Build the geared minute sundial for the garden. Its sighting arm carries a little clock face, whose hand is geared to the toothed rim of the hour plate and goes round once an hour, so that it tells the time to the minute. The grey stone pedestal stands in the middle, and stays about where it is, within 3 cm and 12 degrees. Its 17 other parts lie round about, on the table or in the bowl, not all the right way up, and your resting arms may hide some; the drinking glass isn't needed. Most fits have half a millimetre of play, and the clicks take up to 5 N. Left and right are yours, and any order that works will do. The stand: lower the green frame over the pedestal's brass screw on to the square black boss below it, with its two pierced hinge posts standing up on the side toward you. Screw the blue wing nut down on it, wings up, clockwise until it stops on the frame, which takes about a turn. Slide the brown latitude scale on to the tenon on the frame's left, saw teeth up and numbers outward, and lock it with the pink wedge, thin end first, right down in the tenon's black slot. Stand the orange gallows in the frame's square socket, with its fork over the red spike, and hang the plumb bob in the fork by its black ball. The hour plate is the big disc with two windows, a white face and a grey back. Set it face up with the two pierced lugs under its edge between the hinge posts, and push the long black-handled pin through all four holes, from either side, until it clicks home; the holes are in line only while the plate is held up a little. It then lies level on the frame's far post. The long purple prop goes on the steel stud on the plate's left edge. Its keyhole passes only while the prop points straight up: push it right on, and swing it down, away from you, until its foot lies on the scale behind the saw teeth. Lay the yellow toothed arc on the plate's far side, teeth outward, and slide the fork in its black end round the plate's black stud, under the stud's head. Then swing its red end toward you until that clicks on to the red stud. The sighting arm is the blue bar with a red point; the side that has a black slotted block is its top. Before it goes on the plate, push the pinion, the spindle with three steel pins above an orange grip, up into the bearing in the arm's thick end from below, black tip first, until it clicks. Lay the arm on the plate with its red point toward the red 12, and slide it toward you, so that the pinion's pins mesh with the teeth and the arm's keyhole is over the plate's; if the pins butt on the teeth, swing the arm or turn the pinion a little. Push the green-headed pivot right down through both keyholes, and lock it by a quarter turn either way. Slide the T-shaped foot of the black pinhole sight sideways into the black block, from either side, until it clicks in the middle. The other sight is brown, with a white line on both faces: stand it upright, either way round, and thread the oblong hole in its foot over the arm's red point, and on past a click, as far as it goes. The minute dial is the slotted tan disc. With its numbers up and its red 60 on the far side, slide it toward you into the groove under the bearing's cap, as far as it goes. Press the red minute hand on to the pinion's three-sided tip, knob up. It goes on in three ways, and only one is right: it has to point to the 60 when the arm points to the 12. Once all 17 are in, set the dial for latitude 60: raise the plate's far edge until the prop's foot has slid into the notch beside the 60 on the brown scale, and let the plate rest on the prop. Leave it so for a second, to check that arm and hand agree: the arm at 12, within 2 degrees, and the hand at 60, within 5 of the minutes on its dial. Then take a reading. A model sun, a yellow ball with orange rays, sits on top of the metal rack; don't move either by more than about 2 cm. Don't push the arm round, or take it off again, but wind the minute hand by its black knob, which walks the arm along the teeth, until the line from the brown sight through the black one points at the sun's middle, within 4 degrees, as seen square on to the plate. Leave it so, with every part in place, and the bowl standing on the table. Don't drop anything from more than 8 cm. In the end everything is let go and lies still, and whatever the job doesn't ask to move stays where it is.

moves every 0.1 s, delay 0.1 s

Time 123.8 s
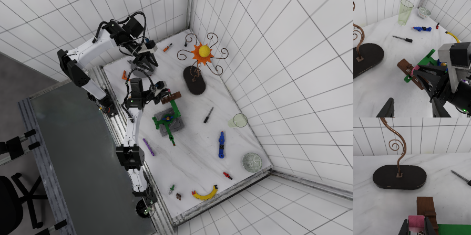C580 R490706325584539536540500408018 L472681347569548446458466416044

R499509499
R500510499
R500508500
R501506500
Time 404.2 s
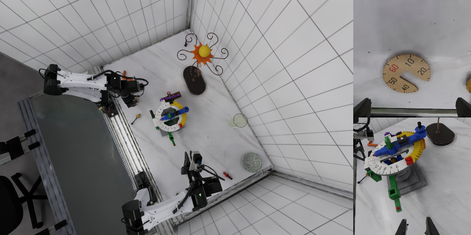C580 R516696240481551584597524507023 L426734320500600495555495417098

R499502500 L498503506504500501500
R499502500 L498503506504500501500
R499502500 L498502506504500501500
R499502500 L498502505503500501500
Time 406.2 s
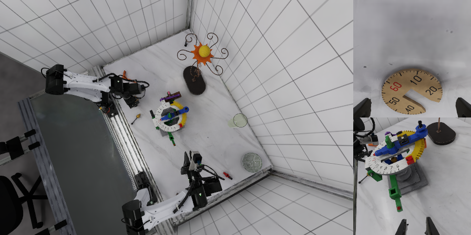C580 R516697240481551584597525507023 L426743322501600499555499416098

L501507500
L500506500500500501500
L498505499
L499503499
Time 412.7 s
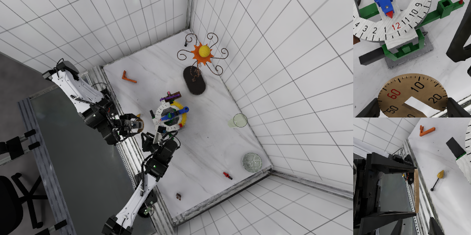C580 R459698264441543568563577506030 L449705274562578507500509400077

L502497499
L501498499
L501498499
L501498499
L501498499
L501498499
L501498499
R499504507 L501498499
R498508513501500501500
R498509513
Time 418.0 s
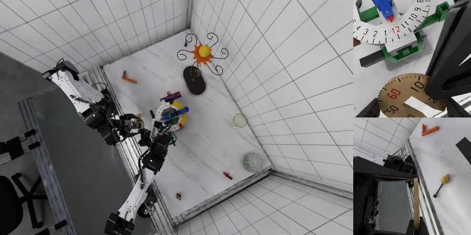C580 R454703270440542568562578507005 L449704274563578507500509400077

L500500500500500500514
L500500500500500500513
hold
hold
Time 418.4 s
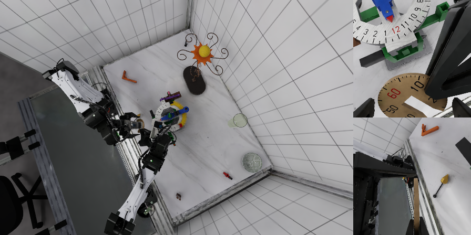C580 R454703270440542568562578507005 L449704274563578507500509400090

hold
R510488497502502499496 L488491506501499501500
R521477493505504498496 L476482512503497503500
R531460491510506496496 L472466512501501504500
R534443490515505493496 L474457512500505505500
R531430493519503492496 L487453520495508504500
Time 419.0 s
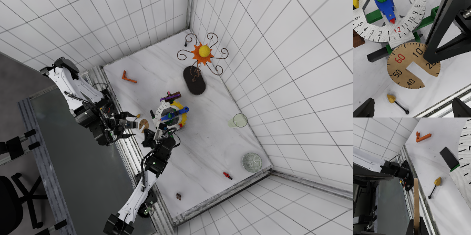C580 R465694269448539576566575506005 L444690274564577502497505400090

R528426495521502492496 L495454525491512503500
R530429500519502495496 L503459531488515501500
R532431504518503498496 L506461528486519498500
R530438507515502501496 L505472519488520497500
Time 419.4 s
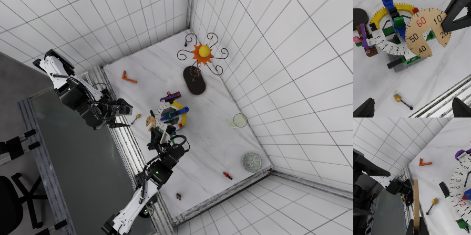C580 R476676270455529585571569514005 L446675287567574490493492401090

R528449509512501503496 L505480508489521497500
R527455509510501504496 L506485502490521497500
R518465506508500503496 L505490496492518498500
R521467507508500504496 L505489497491517496500
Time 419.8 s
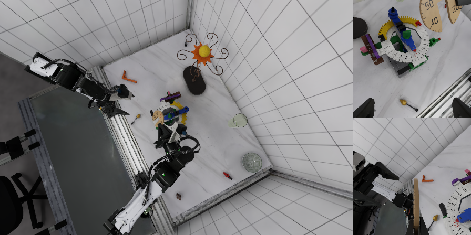C580 R485664273458520589569571517005 L448670296568570479485485402090

R526468509508500506496 L505488500490516495500
R534466513508501508496 L507486507489514494500
R525472509506501505496 L505489499491513495500
R525477510505500506496 L506492498491515496500
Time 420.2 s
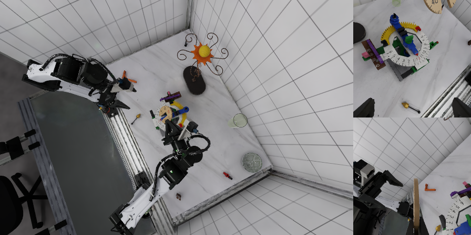C580 R495659277460513591563576518005 L450668302568567471480479404090

R528481512504500508496 L508495501490515496500
R537485516503501511496 L511497511488513497500
R540495517501502513496 L511499512487515496500
R538500516501502513496 L510498512486516495500
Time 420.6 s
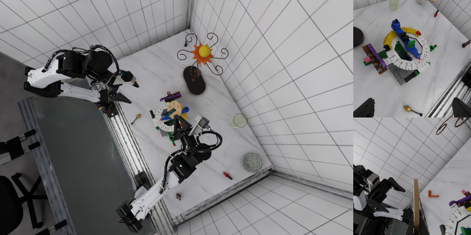C580 R505659283460508591553583516005 L453668308568563463475473407090

R537501515501502512496 L509496512486517493500
R527496511502501508496 L505494504488515493500
R524498509501500508496 L506498507488514492500
R522503508501499508496 L508501514487513492500
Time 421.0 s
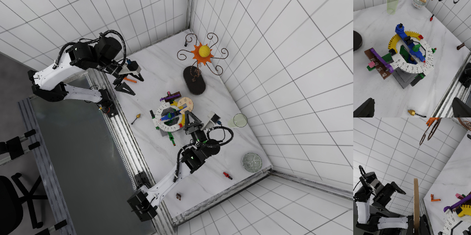C580 R515665287461505592541591512005 L456668315567557453467466412090

R526509510500499510496 L512506525485511492500
R522509508500499508496 L510505518487510493500
R522513507499500508496 L508509513487510493500
R521513507500500508496 L506512512487509493500
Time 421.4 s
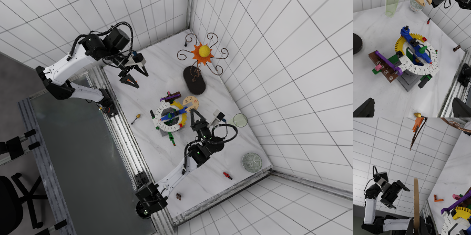C580 R522673291460503592527596509005 L460674326566551445462460417090

R523517508500500508496 L508519518486507494500
R520514507500500507496 L507518514487505496500
R519518506500500507496 L506520510489505497500
R517519505500501506496 L505521507491505497500
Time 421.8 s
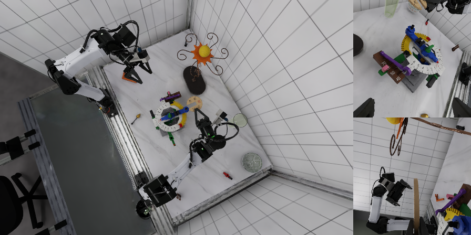C580 R526682294460502592517598505005 L463680333565548442459458419090

R519524506500501506496 L507527510491504498500
R516518505500501504496 L505522507490503498500
R512519503500501504496 L503512502491502497500
R508516502500501502496 L501502498492501496500
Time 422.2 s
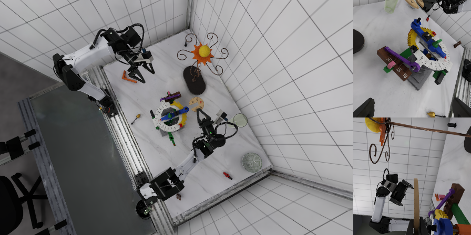C580 R530692296460501592507600502005 L465687336563549440458456421090

R506516501500501501496 L500498496491501496500
R505520501499501502496 L499498496491501497500
R504520501 L499498495490500498500
R500513501 L499498496490500498500
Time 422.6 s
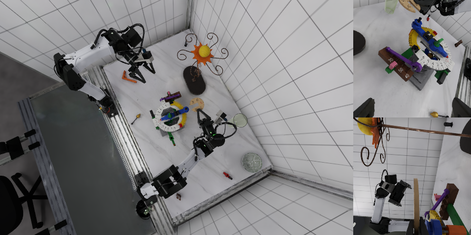C580 R531696296460501592505600501005 L465687336563549440456458420090

R497505502500502500496 L499498496490500498500
R495498502 L499498495490500498500
R496495502 L499498495490500498500
R496494502502502498496 L499498495490500498500
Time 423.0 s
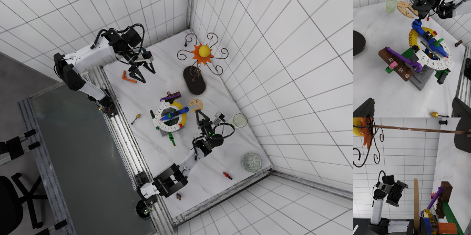C580 R529700296461502592502600499005 L465687337563549440456458420090

R497494501502502498496 L499499495490500499500
R497495500502502499496 L498498495490500499500
R498493500 L499498496491500499500
R499491501502502498496 L499498496491500498500
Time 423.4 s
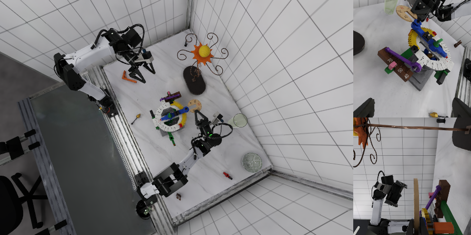C580 R528702296461502592500600498005 L465687336564548439456457421090

R500490501502501497496 L500498497492500498500
R501489501502501497496 L500498497492500499500
R501489501502501497496 L500497497492500499500
R501489500502501497496 L500497497492500498500
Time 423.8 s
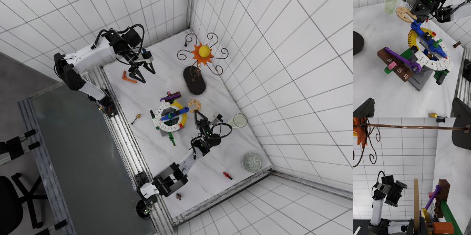C580 R528702296461502592500600498005 L465688336564547439456457421090

R501489500502501497496 L500497497493500498500
R501489500502501497496 L500497497493500498500
R501489501502501497496 L500498497493500499500
R501489501502501497496 L500498497493500499500
R501489500502501497496 L499498497492500499500
R501489500502501497496 L499498497493500499500
R501489500502501497496 L500498497493500499500
R501489501502501497496 L500498497493500498500
R501489501502501497496 L500498497493500499500
R501490500502501497496 L500498497493500499500
R501489500502501497496 L499498496493500499500
R501490500502501497496 L500498496493500499500
R501490500502501497496 L500498497493500499500
R500490500502501497496 L499498496492500499500
R500489500502501497496 L499498496492500499500
R501490500502501497496 L500498496492500499500
R500490500502501497496 L500498497493500499500
R500490500502501497496 L500498496493500499500
R500490500502501497496 L499498496492500499500
R500490500502501497496 L499498496492500499500
R500490500502501497496 L499498496492500499500
R500490500502501497496 L500498497493500499500
R500493500 L500498497493500499500
R500497500 L500498497494500499500
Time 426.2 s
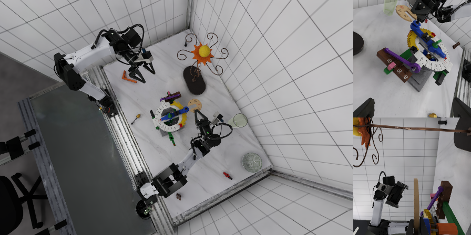C580 R528700296462502593502600499005 L465687336564546438456456422090

L500498498494500499500
L500499498494500499500
L500499498494500499500
L500499498494500499500
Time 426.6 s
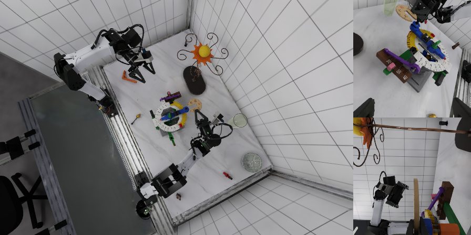C580 R528699296462502593503600499005 L465687336564545438456456422090

L500499498495500499500
L500499498495500500500
L500500498495500500500
L500499498495500500500
L500499498495500500500
L500499498495500500500
L500499498495500500500
L500499498495500500500
L500500498495500500500
L500500498496500500500
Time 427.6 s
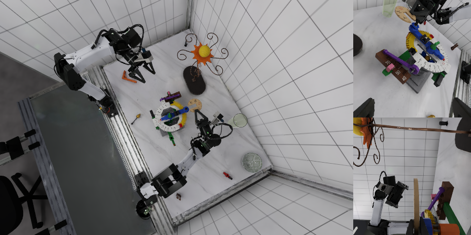C580 R528699296462502593503600500005 L465687336564544437456454423090

L499501499
hold
hold
hold
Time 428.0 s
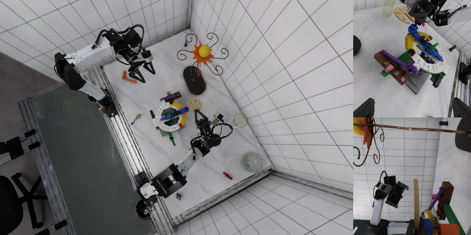C580 R528699296462501593503600500005 L465687336565542437456453424090

hold
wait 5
R498503501499500502496
R497505502499501503496
R496505502499501503496
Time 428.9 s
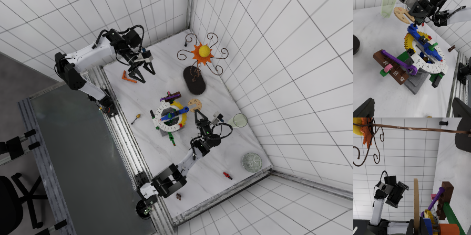C580 R527700296463502593503600499005 L465687336564542436456452424090

R497503502499501503496
R497500500
R499499500
R499498500
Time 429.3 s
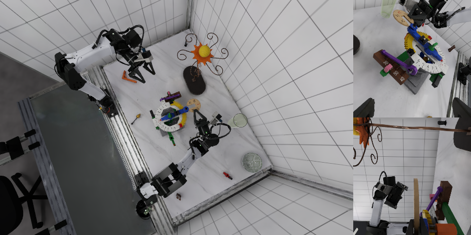C580 R527702296463502593501600499005 L465687336564542436456452424090

R499495500
R499496500
R499495500
R500495500
R500495500
R500495500
R500495500
R500495500
R500495500
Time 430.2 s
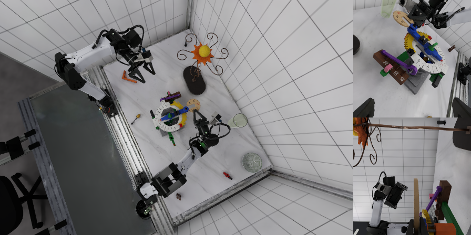C580 R526702297463502593501600498005 L465687336564542436456452424090

R500496500
R500496500
R500497500
R500497500
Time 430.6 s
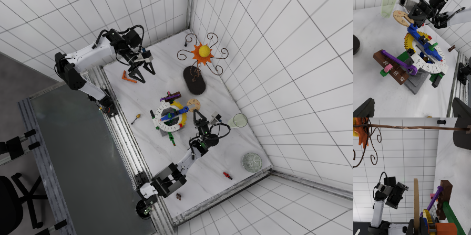C580 R526701297463502593500600498005 L465687336564542436456452424090

R500497500
R500497500
R500498500
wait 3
R499499499
R499499498501501499496
R498499497
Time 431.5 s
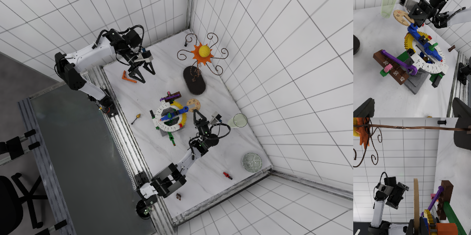C580 R527701297464501593500600499005 L465687336564542436456452424090

R496501497
R496505498
R497509498499499501496
R498510499
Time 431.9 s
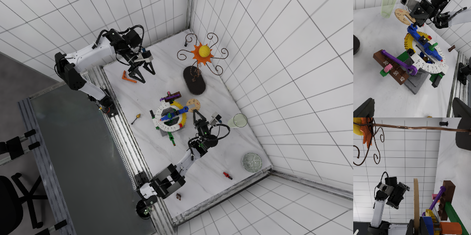C580 R526700296464501593502600500005 L465687336564542436456452424090

R498511499498499502496
R497511498498499502496
R496510498
R495510497
R495509498
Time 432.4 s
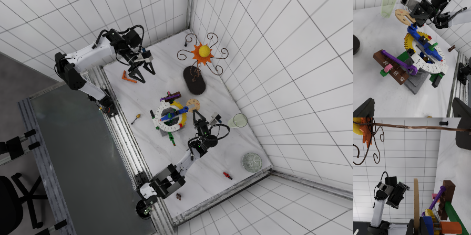C580 R526700296464501593501600500005 L465687336564542436456452424090

R495509498
R495508498
R492508497499500501496
R491508496
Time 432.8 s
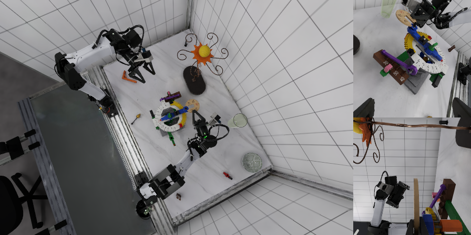C580 R524700295464501593501600499005 L465687336564542436456452424090

R491507497
R492507497
R492507497
R492507497499499500496
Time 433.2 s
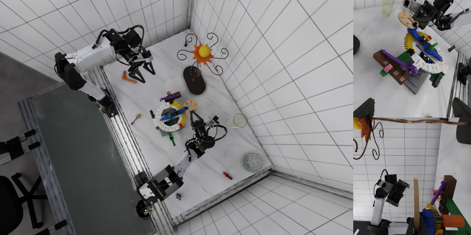C580 R522700294464501593501600499005 L465687336564542436456452424090

R492506497
R492506496
R492506496
R492506496
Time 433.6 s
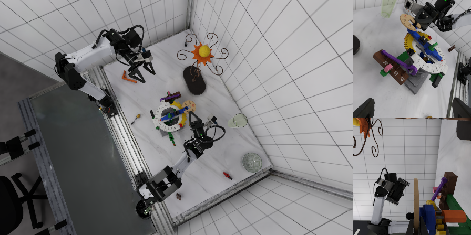C580 R519700293464501593500600499005 L465687336564542436456452424090

R491505496
R492506497
R493505497
R495506498
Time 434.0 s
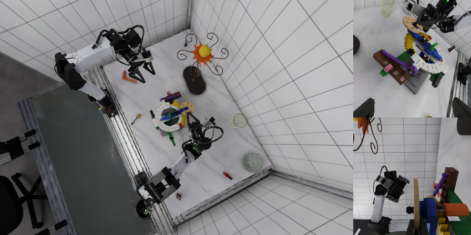C580 R517700292463501593500600499005 L465687336564542436456452424090

R496506498
R496506498
R494506498500499499496
R492506498500497499496
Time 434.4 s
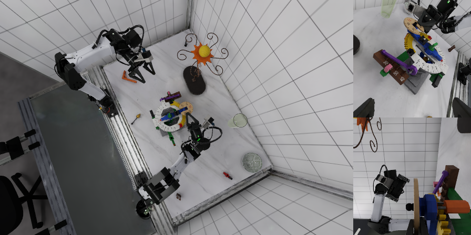C580 R516700292463501593500600498005 L465687336564542436456452424090

R491506498500496499496
R491507498500496499496
R490507497500495500496
R488507497499493500496
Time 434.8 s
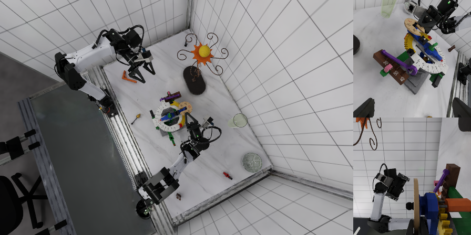C580 R515700292462501593501600499005 L465687336564542436456452424090

R485508496499492501496
R484508496499492501496
R481508496499490501496
R479509495498489501496
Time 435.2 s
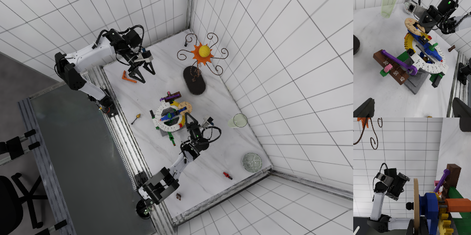C580 R515699292462501593501600500005 L465687336564542436456452424090

R476509495498487502496
R475510495498487502496
R473510494497485502496
R470510493497484502496
R467511492497482502496
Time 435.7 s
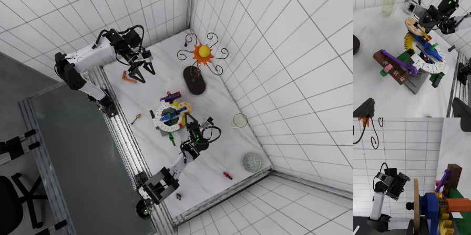C580 R515699292462500593501600500005 L465687336564542436456452424090

R500500500500500500496
hold
hold
R498501500
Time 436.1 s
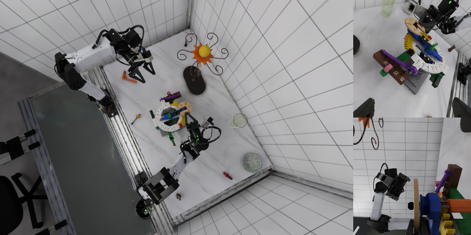C580 R515699292463500593501600500005 L465687336564542436456452424090

R498501500
R498502500
R505503501499499501496
R512504501498499502496
R515503502
R516506502498500503496
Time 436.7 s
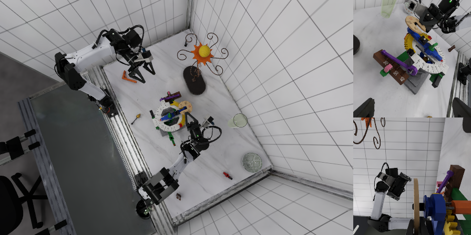C580 R515696293461499592504600502005 L465687336564542436456452424090

R517513502497501504496
R517518503496501505496
R518520504496501505496
R518519505495501505496
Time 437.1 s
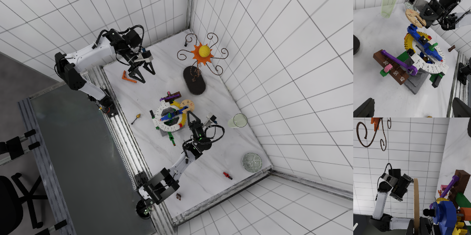C580 R518694293462499592504600503005 L465687336564542436456452424090

R518519504496501505496
R518518504496501504496
R518519504496502505496
R519520504495502505496
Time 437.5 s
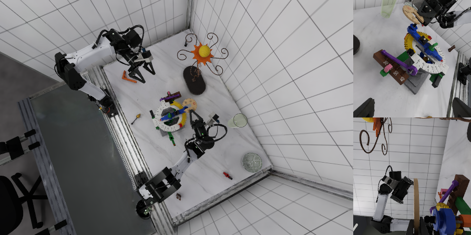C580 R521693295462499593504600503005 L465687336564542436456452424090

R516520505495500505496
R514520504495498505496
R513521505496498504496
R513522505496499504496
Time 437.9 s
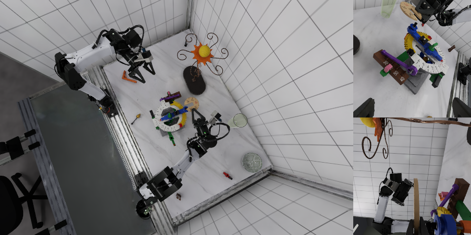C580 R523692296461499592504600503005 L465687336564542436456452424090

R515524505496502505496
R517525505496504505496
R520524502496505505496
R524523499497506505496
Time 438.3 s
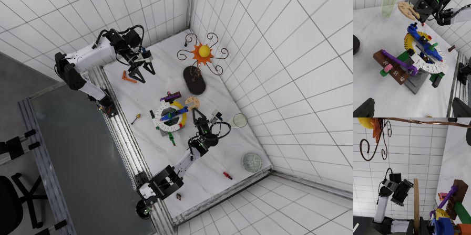C580 R525693297461499592504600502005 L465687336564542436456452424090

R525525498497506506496
R523528500496506506496
R520528501496505506496
R518526502496504505496
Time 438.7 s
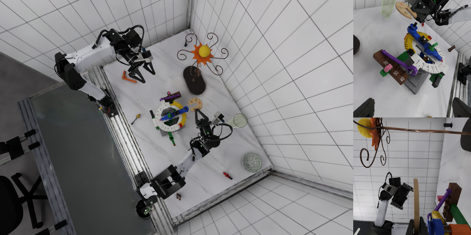C580 R529696296465499594501600501005 L465687336564542436456452424090

R511525501497502504496
R506525499497500504496
R503525499497500504496
R499522500497499503496
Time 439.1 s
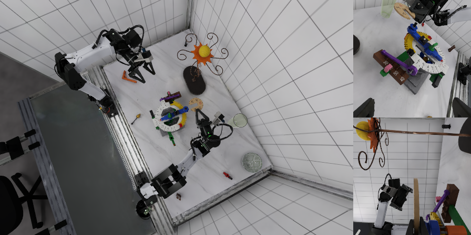C580 R529696296465499594501600501005 L465687336564542436456452424090

R495519501498498502496
R494519501497499502496
R494518502498499502496
R496516501498499502496
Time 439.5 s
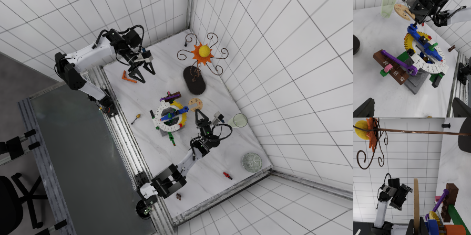C580 R528698296464500593500600500005 L465687336564542436456452424090

R498514500
R501513499
R501513499
R501513499
